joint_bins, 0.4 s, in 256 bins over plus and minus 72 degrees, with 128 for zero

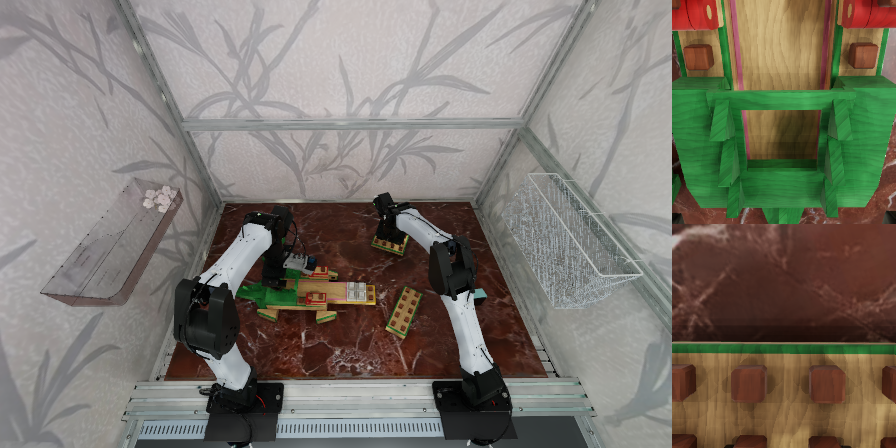R joints 21 142 122 -55 15 41, 523 -154 32, 33 -15 -93, -39 -92 1, 45. L joints -14 98 85 -76 0 78, 302 226 143, 0 0 -100, -100 5 0, 87. Camera -116 56 886, 64 0 -77, -1 -100 -1

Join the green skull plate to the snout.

132 107 110 121 130 138 0 128 128 128 128 128 128 240
